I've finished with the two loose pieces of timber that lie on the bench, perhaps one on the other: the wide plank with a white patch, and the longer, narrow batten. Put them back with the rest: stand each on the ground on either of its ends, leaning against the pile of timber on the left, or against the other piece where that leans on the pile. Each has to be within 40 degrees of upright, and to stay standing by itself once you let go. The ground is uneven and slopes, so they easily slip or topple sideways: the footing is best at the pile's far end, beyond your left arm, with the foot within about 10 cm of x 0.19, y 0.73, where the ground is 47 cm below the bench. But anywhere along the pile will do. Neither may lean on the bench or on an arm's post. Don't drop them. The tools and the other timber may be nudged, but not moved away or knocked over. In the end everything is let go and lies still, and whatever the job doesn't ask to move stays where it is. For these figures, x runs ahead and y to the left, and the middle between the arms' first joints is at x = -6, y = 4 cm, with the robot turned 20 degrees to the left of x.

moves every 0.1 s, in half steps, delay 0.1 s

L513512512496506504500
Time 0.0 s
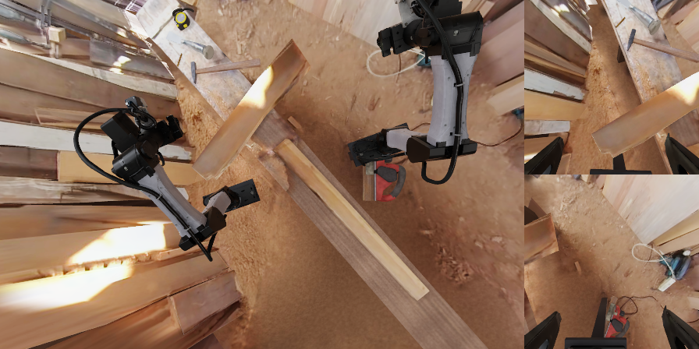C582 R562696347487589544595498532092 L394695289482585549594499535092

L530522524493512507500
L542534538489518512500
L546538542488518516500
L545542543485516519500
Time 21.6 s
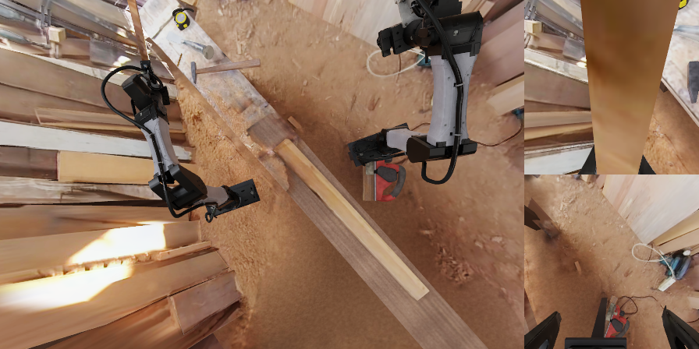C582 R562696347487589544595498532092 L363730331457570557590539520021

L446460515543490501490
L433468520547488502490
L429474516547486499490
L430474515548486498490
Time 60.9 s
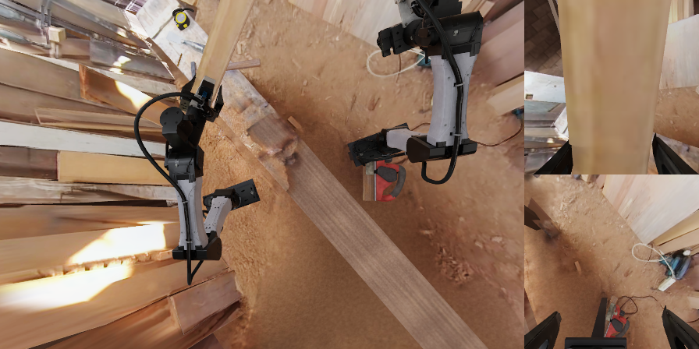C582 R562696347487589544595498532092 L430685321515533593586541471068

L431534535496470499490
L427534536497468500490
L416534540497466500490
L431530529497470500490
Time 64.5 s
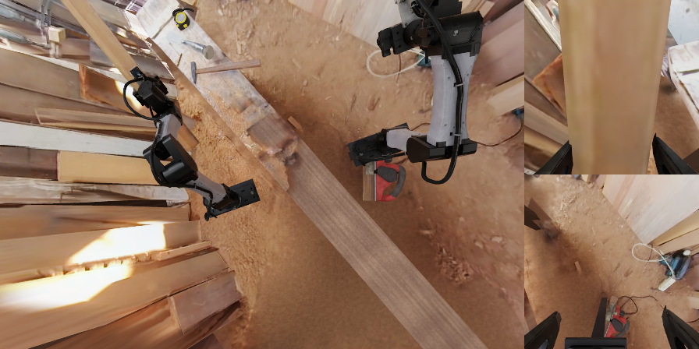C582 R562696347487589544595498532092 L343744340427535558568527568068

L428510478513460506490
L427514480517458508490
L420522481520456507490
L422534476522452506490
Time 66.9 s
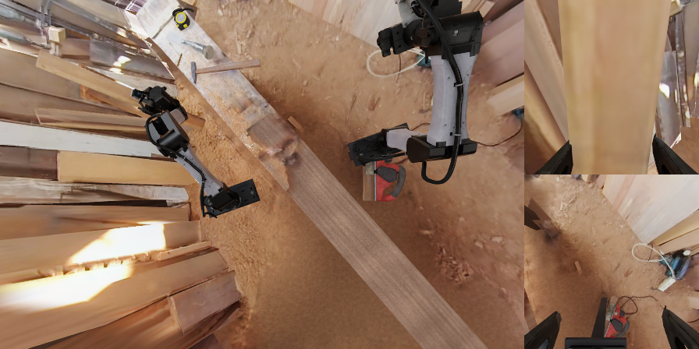C582 R562696347487589544595498532092 L320780335406525523525503597068

L482482481502482507490
L482482481502482507490
L482482481502482507490
L482482481502482507490
L482482481502482507490
L485484481502484507490
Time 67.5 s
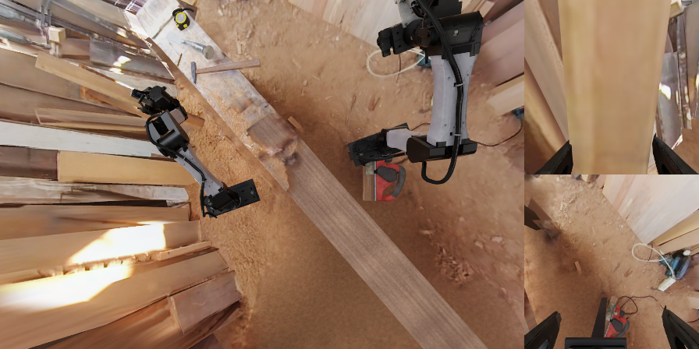C582 R562696347487589544595498532092 L319779335405524522523503597068

L489490482502486504490
L494496486500490503490
L498498490499494501490
L500500494
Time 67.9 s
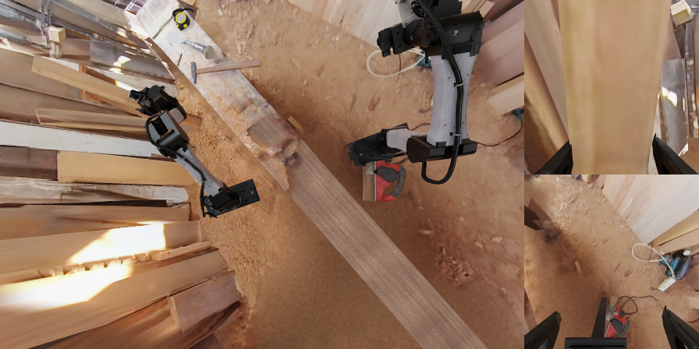C582 R562696347487589544595498532092 L318777333404522517519503598068

L500500494
L500500494
L500500494
L500500494
L500500494
L500500497
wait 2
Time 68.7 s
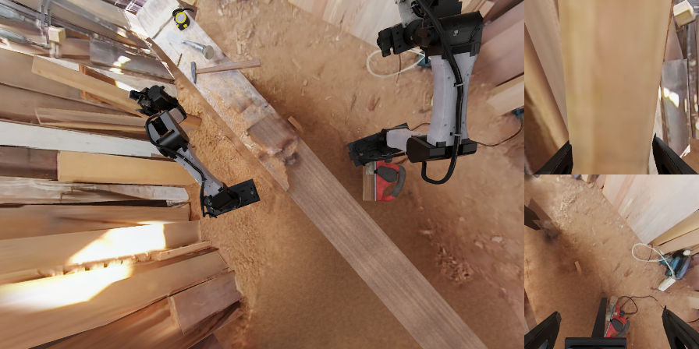C582 R562696347487589544595498532092 L318777332404521516517503598068

hold
hold
L489510501
L477518501
L457536499
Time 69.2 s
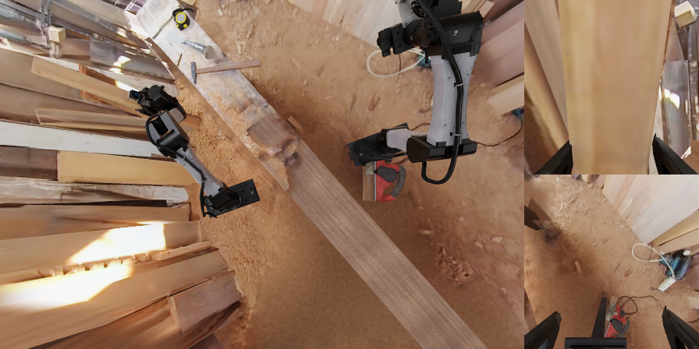C582 R562696347487589544595498532092 L317777333403521516516503599068

L443548497497502500490
L448554498496504499490
L459556501494506497490
L475552507496508496490
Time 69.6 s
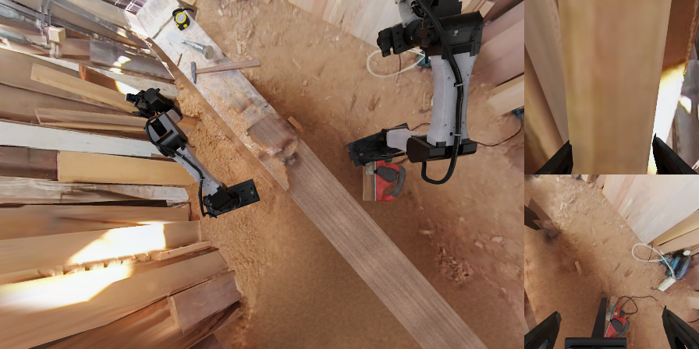C582 R562696347487589544595498532092 L308785331403520513514502599068

L484546515497508494490
L488542516498508493490
L487540515500508494490
L483538509501506496490
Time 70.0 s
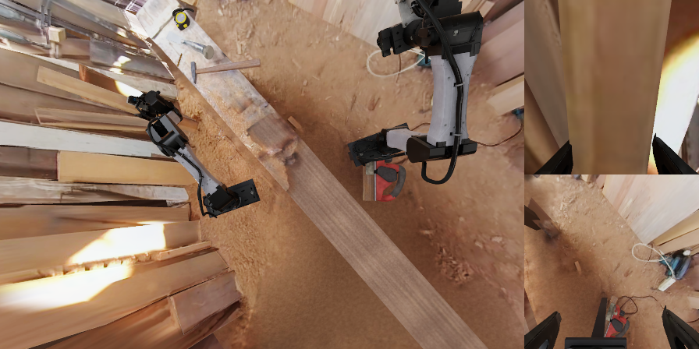C582 R562696347487589544595498532092 L305794331404523513515505599068

L483534506503504494490
L487528502501504496490
L490530499500506494490
L491534498498506493490
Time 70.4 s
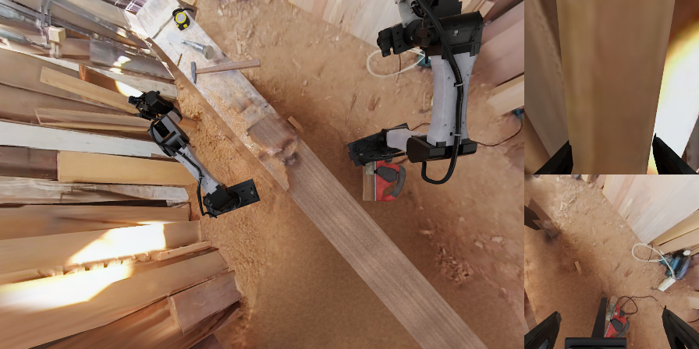C582 R562696347487589544595498532092 L303797333404523514515503599068

L491538498498504493490
L489544498498506493490
L487542494500506492490
L485548492498510490490
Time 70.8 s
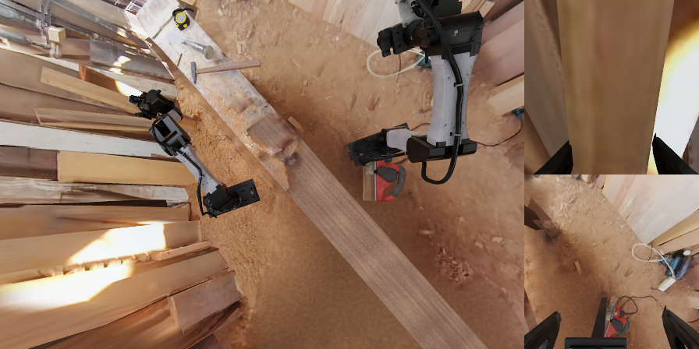C582 R562696347487589544595498532092 L303798333403522511512504599068

L483554492499510489490
L483554492499512489490
L481554491498512487490
L500500500500500500490
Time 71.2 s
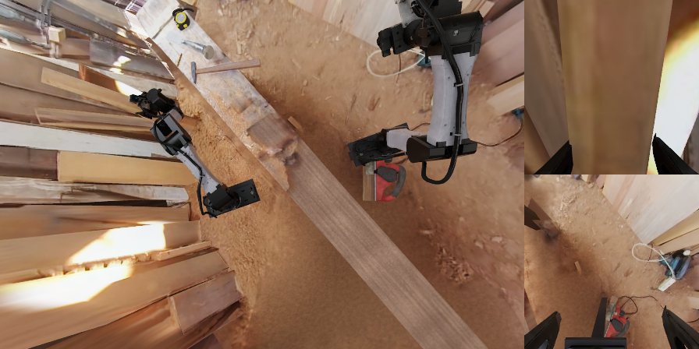C582 R562696347487589544595498532092 L304798334403521510511503599068

L500500500
L497504497
L499504499
L505528491494502495490
L513552485488504489490
L520574478485504484514
L527598470479506478508
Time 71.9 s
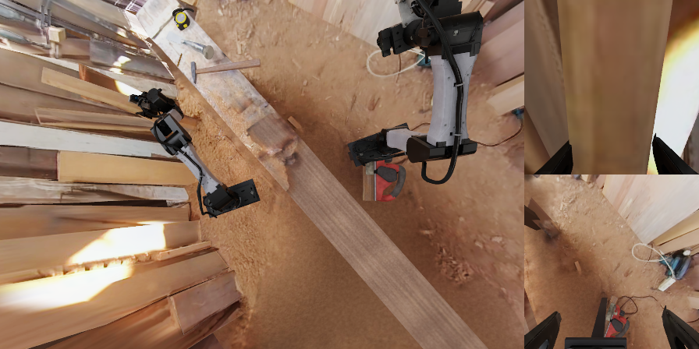C582 R562696347487589544595498532092 L304798334403521509510503599069

L530594470479506481520
L531592472479506481512
L540590471479506481510
L548588471481506483500
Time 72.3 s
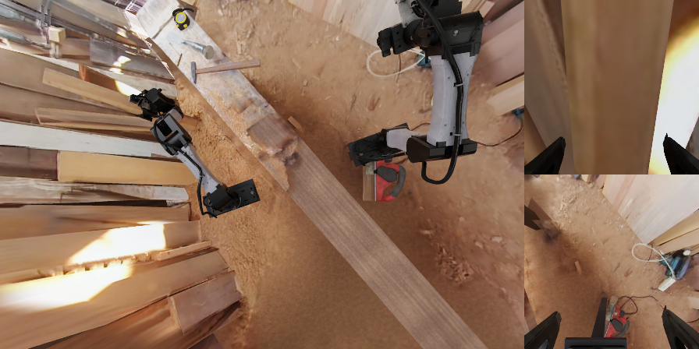C582 R562696347487589544595498532092 L304798333403522509510504599089

L562586470479506481500
L572578468482506481500
L574562475484508482500
L573544482487508485500
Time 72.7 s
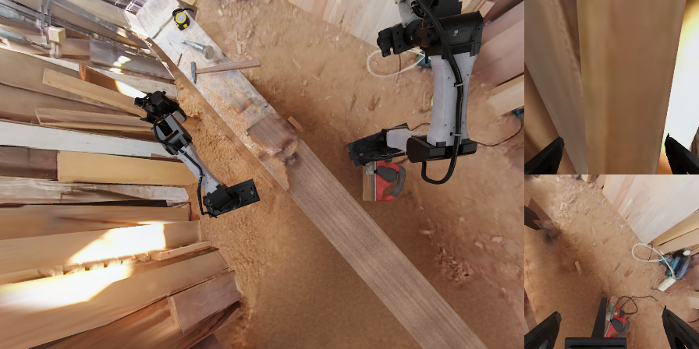C582 R562696347487589544595498532092 L308803330403524507509507599092

L574522486489506488500
L583508489492506490500
L586486491495506493500
L583470492497504494500
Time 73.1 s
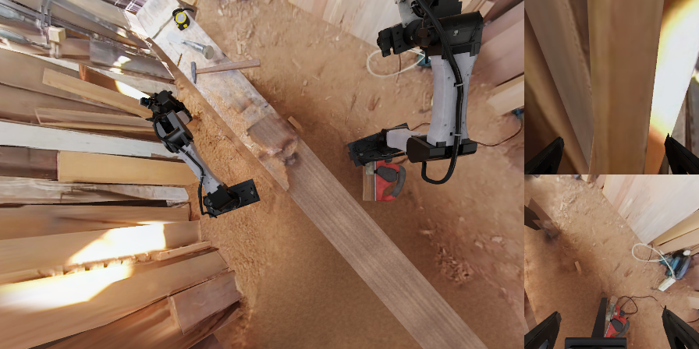C582 R562696347487589544595498532092 L316800330403524508510506599092

L575454492497502497500
L570444491500502500500
L562460488497502497500
L554482485493504496500
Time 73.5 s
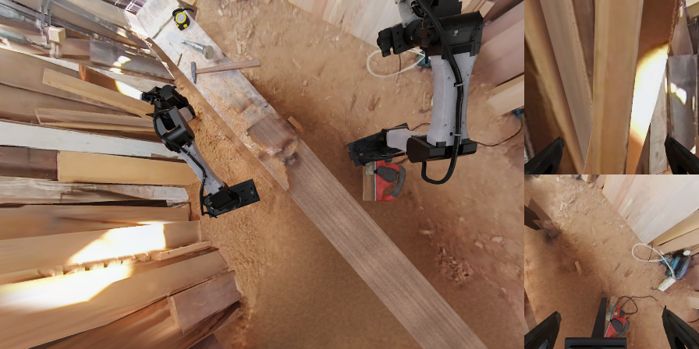C582 R562696347487589544595498532092 L324784332402518508508500600092

L542514481488504492500
L534540477485506489500
L530550479482506487500
L529552480482508487500
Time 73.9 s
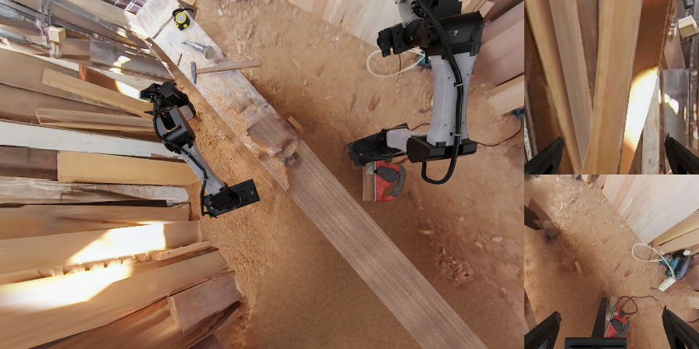C582 R562696347487589544595498532092 L327778333401515507507497600092

L529548483484508488500
L529550483484508488500
L529550483484508488500
L528550484482508487500
L528550484484508488500
L528548484484510488500
L529550486482510487500
L529550486482510487500
L529550486484510488500
L529550486484510488500
L528550484482510487500
L528550484482510487500
L529550486482510487500
L529550486482510487500
L529550486484510488500
L529550486484510488500
L529550486482510487500
L528550484482510487500
L529550486482510487500
L500500500500500500500
hold
L503506500
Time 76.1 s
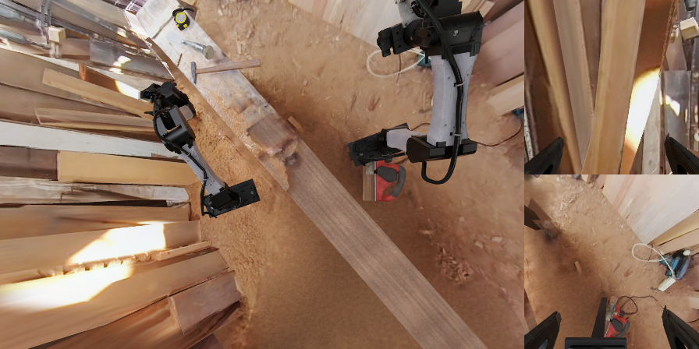C582 R562696347487589544595498532092 L326776333401513506505494600092

L512530492488504492500
L515538492487506491500
L515538492487508491500
L514538494487508491500
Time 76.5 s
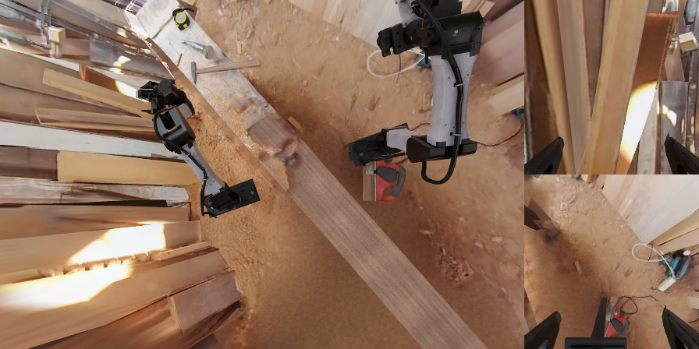C582 R562696347487589544595498532092 L325773333401511504503491600092

L515538495487508491500
L515538495487508491500
L515538495487508491500
L515538495487508491500
L515538495487508491500
L514536494487508491500
L512534492488506492500
L510524495494506495500
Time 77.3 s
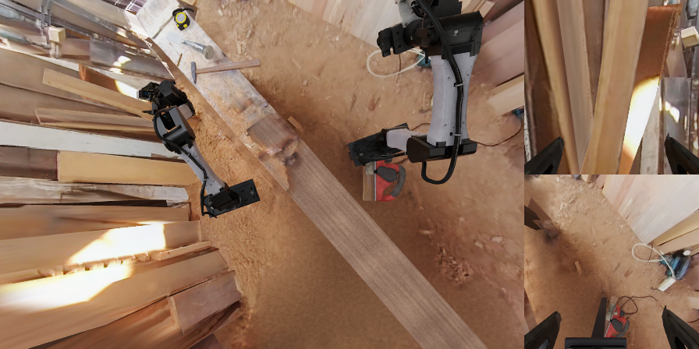C582 R562696347487589544595498532092 L326775333401512504503494600092

L508520497496504496500
L507518495496504496500
L507518495496504496500
L507518495496504496500
L507518495496504496500
L507518495496504496500
L507518495496504496500
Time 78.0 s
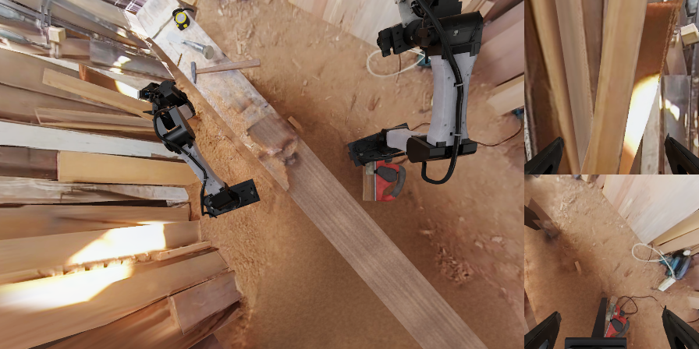C582 R562696347487589544595498532092 L326776332401513505504495600092

L506512497
L503506500
hold
hold
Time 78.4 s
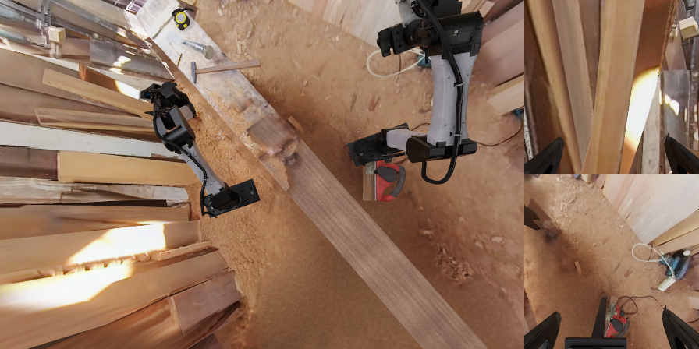C582 R562696347487589544595498532092 L327778332401514507506496600092

hold
hold
hold
hold
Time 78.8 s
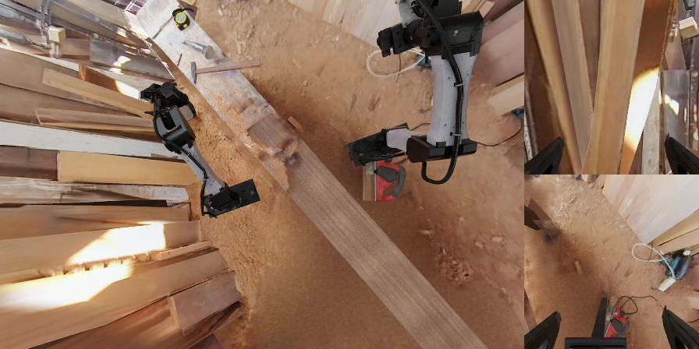C582 R562696347487589544595498532092 L327778332401514507506496600092

hold
hold
hold
hold
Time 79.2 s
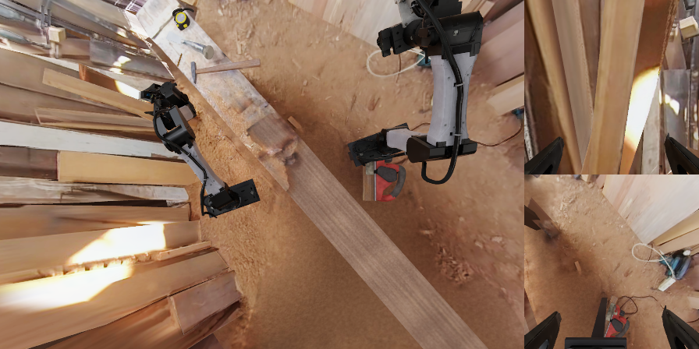C582 R562696347487589544595498532092 L327778332401515507506496600092

hold
hold
hold
hold
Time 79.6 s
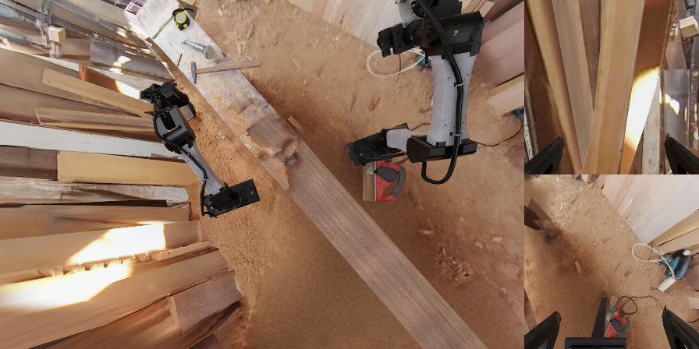C582 R562696347487589544595498532092 L327778332401515507506496600092

done
